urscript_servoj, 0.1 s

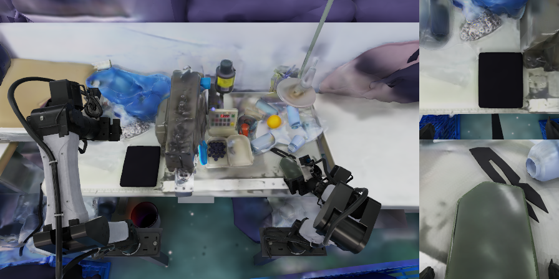R joints -36 80 17 1 -40 -49, 255 -340 16, 68 31 -66, 41 -91 -1, 92. L joints 12 78 100 -85 6 11, 276 332 314, 48 0 -88, 0 -100 0, 92. Camera -134 4 930, 52 1 -85, 0 -100 -1
servoj([-0.6315, 1.3944, 0.3002, 0.0185, -0.7064, -0.8580]) # right
rq_move(0) # right
servoj([0.2079, 1.3548, 1.7425, -1.4806, 0.1061, 0.1929]) # left
rq_move(0) # left

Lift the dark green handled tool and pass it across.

servoj([-0.6201, 1.3984, 0.2989, 0.0137, -0.6850, -0.8409]) # right
